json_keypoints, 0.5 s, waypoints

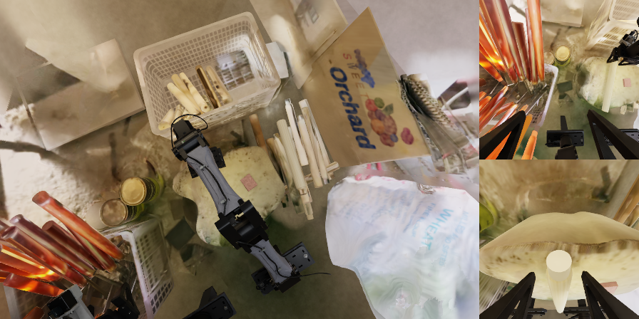R 431 -129 225, -22 5 -97, -22 -98 0, 70. L 271 201 517, 46 -1 -89, -1 -100 1, 92. Camera 345 -199 1118, 6 -4 -100, -53 -85 0
{"right": {"points": [457.0, -134.6, 342.3, 440.7, -85.0, 225.2, 420.9, -172.9, 225.4]}, "left": {"points": [215.2, 202.9, 623.6, 270.1, 145.4, 517.7, 271.2, 257.4, 516.7]}}

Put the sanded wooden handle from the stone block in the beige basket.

{"right": {"points": [456.8, -134.5, 328.9, 436.6, -84.3, 212.4, 417.2, -174.0, 213.2]}, "left": {"points": [215.2, 202.9, 623.7, 270.0, 145.4, 517.8, 271.2, 257.4, 516.7]}}
